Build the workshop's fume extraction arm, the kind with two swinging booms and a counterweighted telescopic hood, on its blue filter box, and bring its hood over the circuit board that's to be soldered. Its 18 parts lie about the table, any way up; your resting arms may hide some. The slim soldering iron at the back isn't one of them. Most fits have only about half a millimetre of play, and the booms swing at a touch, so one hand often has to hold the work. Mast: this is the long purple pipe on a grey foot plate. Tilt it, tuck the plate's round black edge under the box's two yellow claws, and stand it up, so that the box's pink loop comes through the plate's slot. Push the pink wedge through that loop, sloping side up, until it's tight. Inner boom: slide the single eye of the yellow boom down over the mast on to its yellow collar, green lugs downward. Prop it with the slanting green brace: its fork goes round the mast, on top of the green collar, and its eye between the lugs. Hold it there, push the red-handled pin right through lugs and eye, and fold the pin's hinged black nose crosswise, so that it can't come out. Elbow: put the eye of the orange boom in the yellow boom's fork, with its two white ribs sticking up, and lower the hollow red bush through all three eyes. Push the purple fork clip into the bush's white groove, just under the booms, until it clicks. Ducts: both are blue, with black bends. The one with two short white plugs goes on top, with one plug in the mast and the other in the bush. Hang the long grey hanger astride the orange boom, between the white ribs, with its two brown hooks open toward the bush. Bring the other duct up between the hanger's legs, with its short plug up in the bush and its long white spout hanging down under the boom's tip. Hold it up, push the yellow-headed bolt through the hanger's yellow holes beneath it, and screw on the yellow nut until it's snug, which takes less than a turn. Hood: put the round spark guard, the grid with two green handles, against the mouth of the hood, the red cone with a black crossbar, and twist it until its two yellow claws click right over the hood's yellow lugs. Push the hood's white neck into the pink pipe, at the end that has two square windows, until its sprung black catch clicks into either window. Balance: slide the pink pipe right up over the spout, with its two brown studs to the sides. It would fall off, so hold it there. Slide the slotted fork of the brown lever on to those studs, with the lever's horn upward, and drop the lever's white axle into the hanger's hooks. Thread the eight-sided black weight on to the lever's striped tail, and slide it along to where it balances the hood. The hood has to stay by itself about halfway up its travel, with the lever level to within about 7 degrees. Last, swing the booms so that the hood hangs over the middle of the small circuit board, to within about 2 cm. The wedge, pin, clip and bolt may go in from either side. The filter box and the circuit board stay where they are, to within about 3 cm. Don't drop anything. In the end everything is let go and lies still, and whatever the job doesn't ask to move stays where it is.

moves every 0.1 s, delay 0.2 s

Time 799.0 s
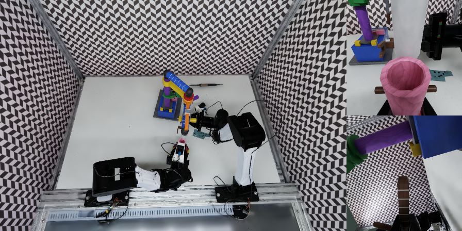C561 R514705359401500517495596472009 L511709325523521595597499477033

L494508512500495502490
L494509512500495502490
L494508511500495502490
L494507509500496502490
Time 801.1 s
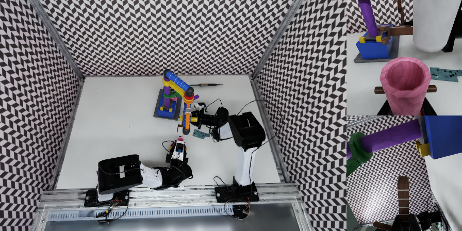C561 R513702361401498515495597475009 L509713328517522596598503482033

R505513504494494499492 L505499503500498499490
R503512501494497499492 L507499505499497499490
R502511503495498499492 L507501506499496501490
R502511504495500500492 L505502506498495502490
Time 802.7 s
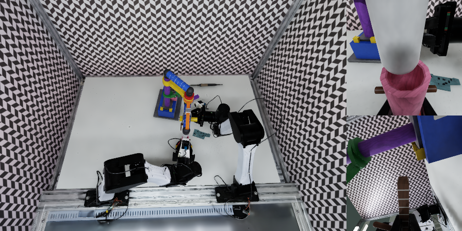C561 R516704364400499507497596471009 L515712331512523597599498488033

hold
hold
hold
hold
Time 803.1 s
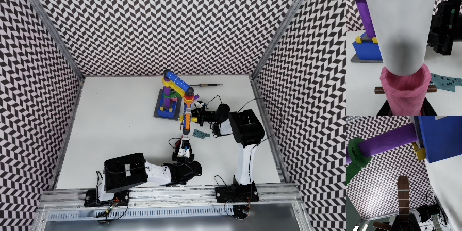C561 R516703364400499507497596471009 L515712331510523597599501489033

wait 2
L500499500
L500498500
L500496501
L500495501500500499490
L501495501
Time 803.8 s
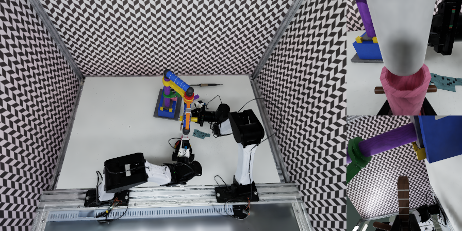C561 R516703364400499507497596471009 L515712332510524597599501489033

L501495501
L501495500
L501496500
L501496500
L501496500
L501496500
L501496500
L501496500
L501496500
L501496500
L500496500
L500497500
L500498500
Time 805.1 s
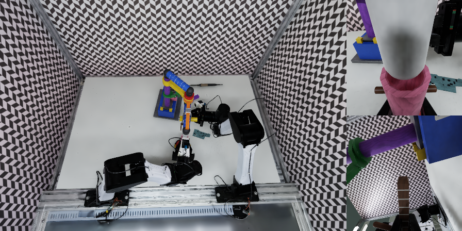C561 R516703364400499507497596471009 L515712332510523597599501490033

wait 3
L500500500
L500498500
L500497500
L500496500500501499490
L500496500
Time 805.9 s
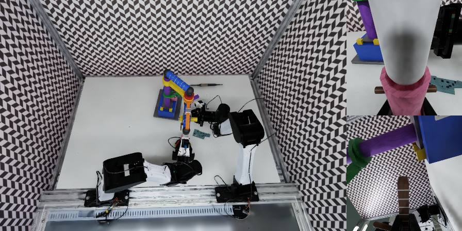C561 R516703364400499507497596471009 L515711332510523597599500490033

L500495499
L500495499
L500494499
L500496499
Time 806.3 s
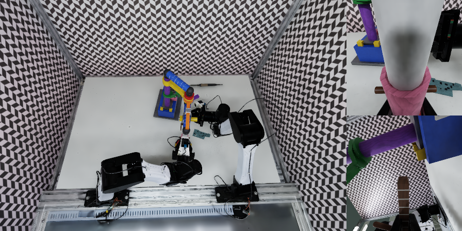C561 R516703364400499507497596471009 L515709332510523597599498490033

hold
hold
hold
hold
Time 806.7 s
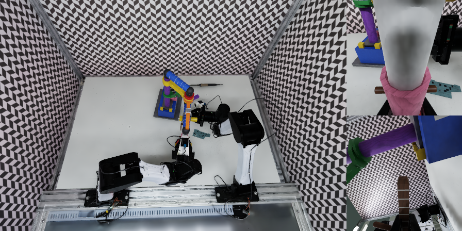C561 R516704364400499507497596471009 L514707332510523597599498490033

hold
hold
hold
hold
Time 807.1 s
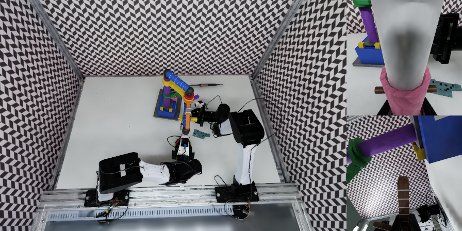C561 R516704364400499507497596471009 L514707332510523597599499490033

hold
L501496500
L500492500
L500489499
L499488499500500501490
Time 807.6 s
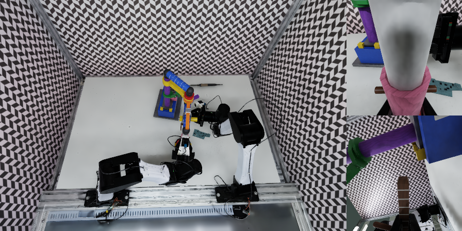C561 R516704364400499507497596471009 L515707332511523597599499489033

L499489499
L499490500
L498490500501500502490
L499489500
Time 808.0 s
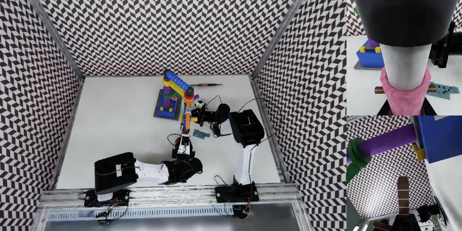C561 R516704364400499507497596471009 L514703332511523597599499489033

L499492500
L499496500
L499499500
hold
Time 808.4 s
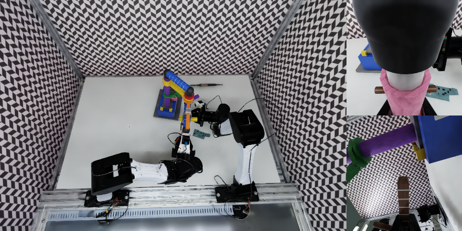C561 R516704364400499507497596471009 L514700332511523597599501488033

hold
L500497499
L500494500
L500491500501500499490
L500489501
L500489501
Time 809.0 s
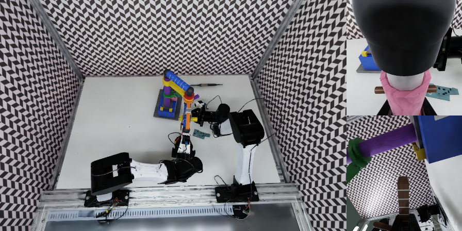C561 R516704364400499507497596471009 L514700332511523597599501488033

L500490501500499498490
L501492500
L501495500
L500497500
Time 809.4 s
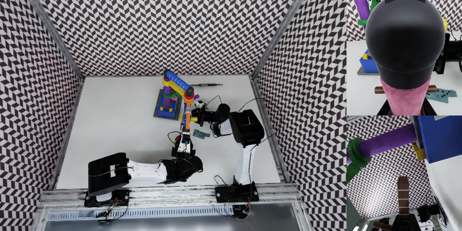C561 R516704364400499507497596471009 L514697332511523597599501488033

hold
hold
hold
R500498498 L500498500
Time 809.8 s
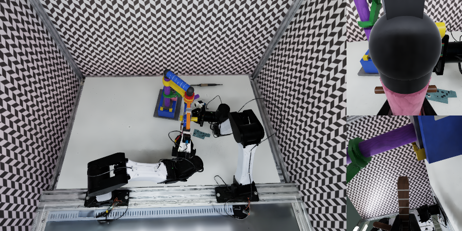C561 R516704364400499507497596471009 L514696332511523597599502488033

R499496495 L499497500
R498495494501499501492 L499497500
R498491494 L499497500
R498487494503500502492 L500498501
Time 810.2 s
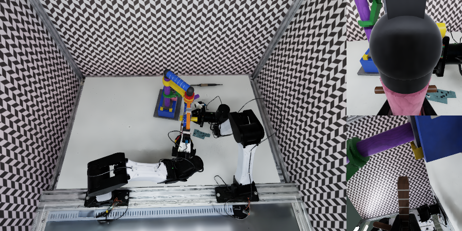C561 R516704363400499507497595470009 L514696332511523597599501488033

R498488493 L500498501
R498487495
R497486498
R497486499503500502492
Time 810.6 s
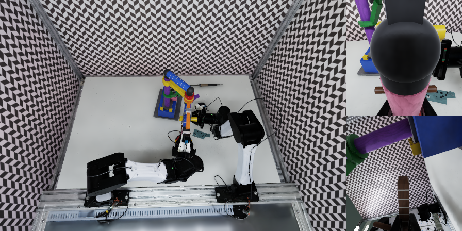C561 R516705361400499508496595469009 L514696332511523597599500488033

R497486499503500502492
R497487499503500501492
R497489500
R498490500
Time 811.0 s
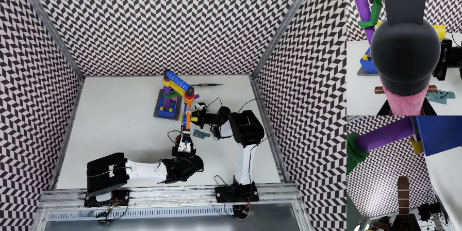C561 R516704361400498508496595470009 L515696332511523597599500488033

R499492500
R500495500
hold
hold
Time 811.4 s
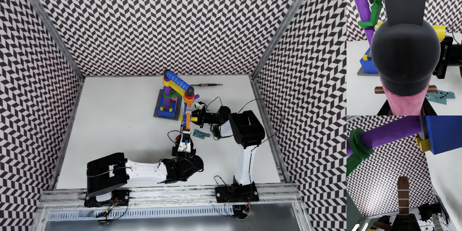C561 R515701361400497508495596472009 L515696332511523597599500489033

hold
hold
hold
hold
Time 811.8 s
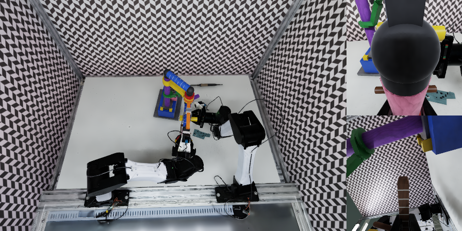C561 R515701361400497508495596472009 L514696332511523597599500489033

hold
hold
R499498497499500501492
R499495494
R499492492
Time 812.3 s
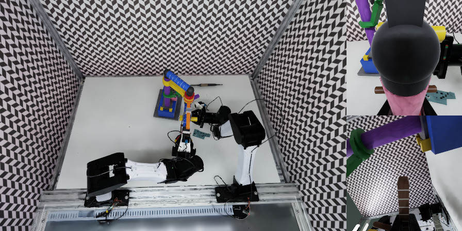C561 R515701361400497508495596471009 L514696332511523597599500489033

R499488493
R500486496505501501492
R500486497506501500492
R500487498507501500492
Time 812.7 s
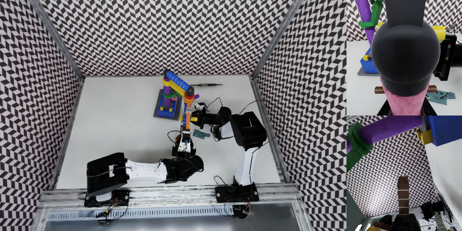C561 R515700359400497508495595469009 L514696332511523597599500489033

R500487499509500499492
R501489500509501499492
R501491501509501499492
R501491501509501499492
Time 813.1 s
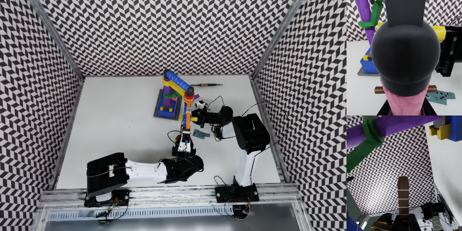C561 R515694358400496508494597476009 L514696332511523597599500489033

R502492502508501499492
R502491503509501499492
R502491503509501499492
R502494503507501499492
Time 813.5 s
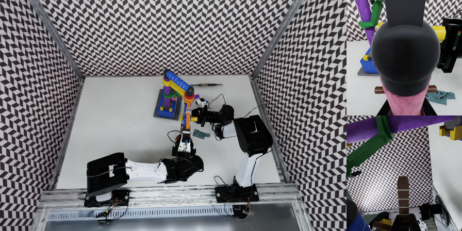C561 R515691357400496508494598483009 L514696332511523597599500489033

R502496504505501499492
R502498504504501499492
R502499504503501500492
R502499504503501500492
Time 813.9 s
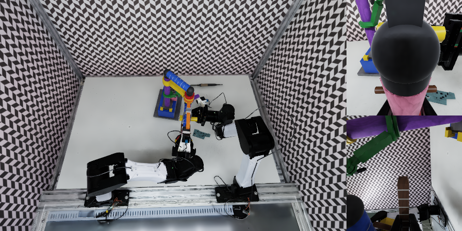C561 R515689357400496508495599488009 L514695332511523597599500489033

R502498504
R502498503
R501498503
R500498503
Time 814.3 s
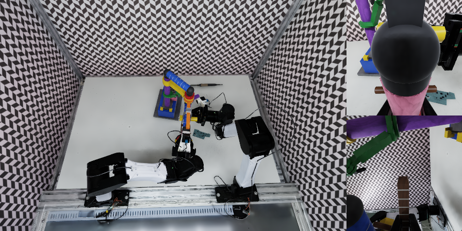C561 R515690357400496508495599488009 L514695332511523597599500489033

R500499502
hold
hold
hold
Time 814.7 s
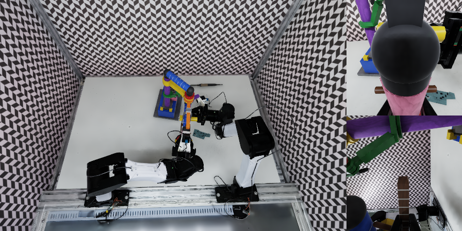C561 R515689358400496508495599490009 L514695332511523597599500489033

hold
R501502500
R500502500
R500502500
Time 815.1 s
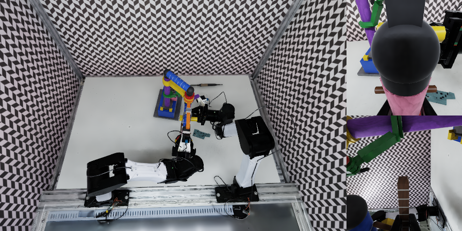C561 R515689358400496508495599491009 L514695332511523597599500489033

R500502501
R501502500
R501501499
R501501498
R501501496
R500502495
R499502493
R499502491498500500492
R499501490
R499499492
R499497493
